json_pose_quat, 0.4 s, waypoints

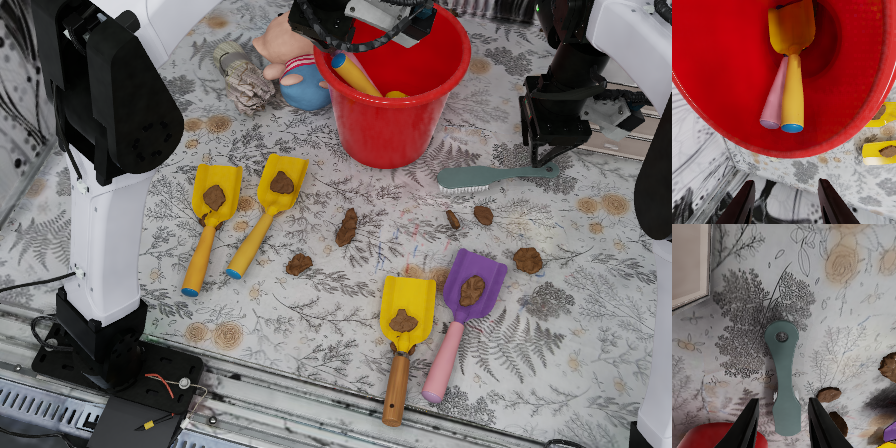R 415 -143 72, -5 5 -100, -96 -26 4, 37. L 401 139 235, 35 10 -93, -94 7 -34, 44. Camera -148 -19 729, 49 14 -86, 26 -97 -1
{"right": {"position": [0.415, -0.143, 0.072], "rotation": [0.003, -0.794, 0.607, 0.034], "gripper": 0.037}, "left": {"position": [0.401, 0.139, 0.235], "rotation": [0.164, -0.677, 0.713, -0.083], "gripper": 0.044}}

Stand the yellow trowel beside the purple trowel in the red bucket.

{"right": {"position": [0.417, -0.144, 0.087], "rotation": [0.013, -0.795, 0.606, 0.026]}, "left": {"position": [0.387, 0.147, 0.244], "rotation": [0.162, -0.684, 0.706, -0.090]}}
